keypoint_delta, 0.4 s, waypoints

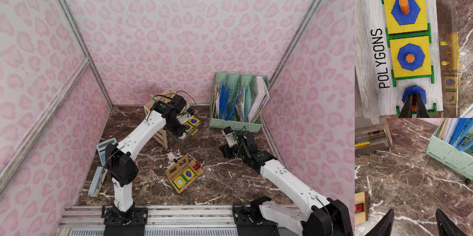R 252 734 418, -24 71 67, 91 -7 40, 63. L 4 666 460, 26 94 22, 65 -1 -76, 8. Camera 887, -1 77 64, 100 1 0

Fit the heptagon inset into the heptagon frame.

R500500500496501498504500501 L500498499494500506505500493
